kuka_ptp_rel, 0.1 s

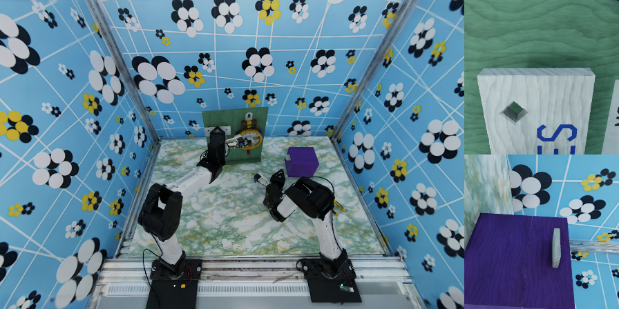R joints 39 126 41 81 65 -90, 409 -171 87, 90 -44 -2, 4 3 100, 28. L joints -27 100 71 23 -31 87, 508 141 285, 99 7 -10, -10 0 -99, 45. Camera -129 66 893, 64 1 -77, 0 -100 -2

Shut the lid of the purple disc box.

R: PTP_REL {A1 -0.63, A2 -3.80, A3 -2.60, A4 -1.36, A5 -0.63, A6 0.15}
R: GRIP(29.3)
L: GRIP(0.0)
